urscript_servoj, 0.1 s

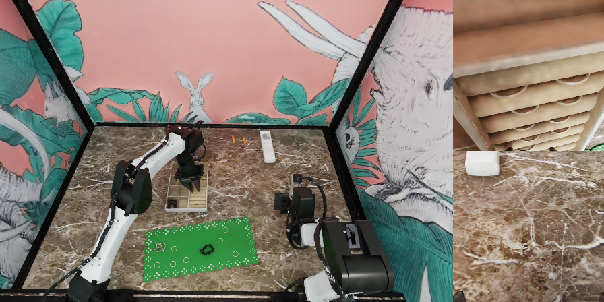R joints 3 86 19 34 8 0, 356 -312 57, 83 -10 -55, -7 -99 8, 91. L joints -30 150 137 -88 19 -23, 384 52 36, -31 -21 -93, 1 -98 22, 24. Camera -111 -60 884, 63 -1 -78, 1 -100 2
servoj([0.0535, 1.5045, 0.3349, 0.5947, 0.1424, -0.0078]) # right
rq_move(0) # right
servoj([-0.5301, 2.6223, 2.3952, -1.5355, 0.3309, -0.4010]) # left
rq_move(187) # left

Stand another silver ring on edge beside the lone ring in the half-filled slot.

servoj([-0.5313, 2.5816, 2.3888, -1.5448, 0.3097, -0.4102]) # left
rq_move(188) # left
